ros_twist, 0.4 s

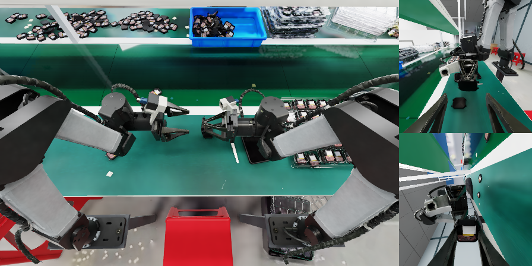R 289 -28 115, 7 99 -8, -9 -7 -99, 35. L 294 37 135, 0 -100 -1, -100 0 1, 66. Camera 57 -2 562, 42 -1 -91, 0 -100 1

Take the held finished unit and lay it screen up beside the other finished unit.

right_twist: {linear: {x: 0.004, y: 0.025, z: -0.001}, angular: {x: 0.06, y: 0.05, z: 0.09}}
right_gripper: {position: 0.000}
left_twist: {linear: {x: 0.000, y: 0.000, z: 0.000}, angular: {x: 0.00, y: 0.00, z: 0.00}}
left_gripper: {position: 0.067}
